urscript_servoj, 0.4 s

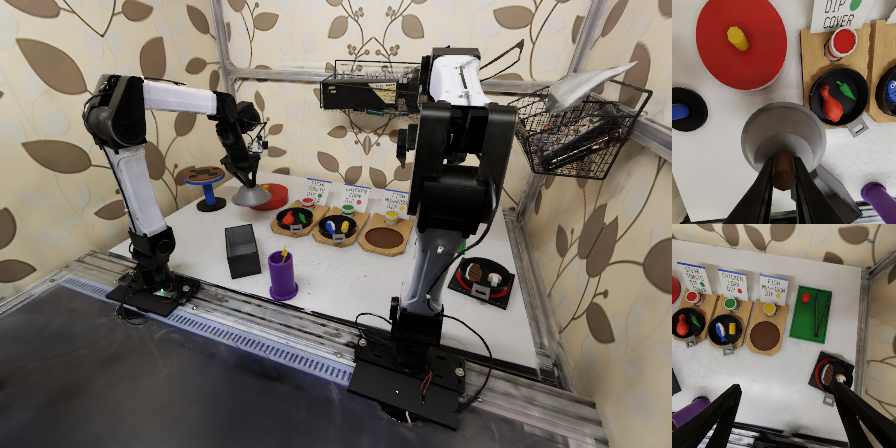R joints 8 77 89 -70 -1 -2, 312 -261 286, 53 9 -84, 17 -98 0, 93. L joints -11 91 78 -62 0 -2, 338 248 151, 24 -4 -97, -13 -99 1, 21. Camera -390 -300 533, 80 29 -52, 34 -94 0
servoj([0.1372, 1.3382, 1.5499, -1.2219, -0.0234, -0.0370]) # right
rq_move(0) # right
servoj([-0.1841, 1.5948, 1.3599, -1.0757, -0.0045, -0.0361]) # left
rq_move(196) # left

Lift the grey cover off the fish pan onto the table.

servoj([-0.0895, 1.5826, 1.1247, -0.8514, -0.0112, -0.0039]) # left
rq_move(226) # left
